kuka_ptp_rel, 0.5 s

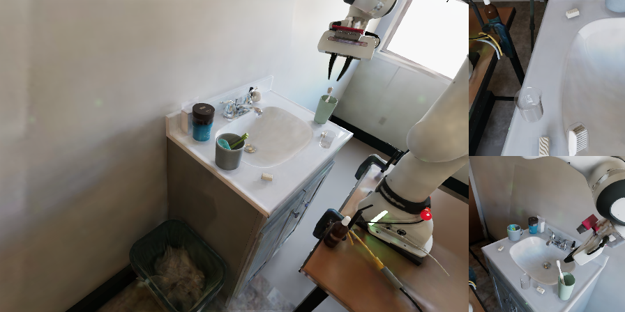R joints -23 8 -20 -111 18 89 -100, 386 -248 210, -18 53 -83, 98 15 -12, 28. Camera 117 742 579, 41 -63 -66, -75 -65 15

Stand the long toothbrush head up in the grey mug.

PTP_REL {A1 -2.87, A2 4.22, A3 -0.08, A4 3.35, A5 1.77, A6 -2.39, A7 -4.52}
GRIP(28.0)
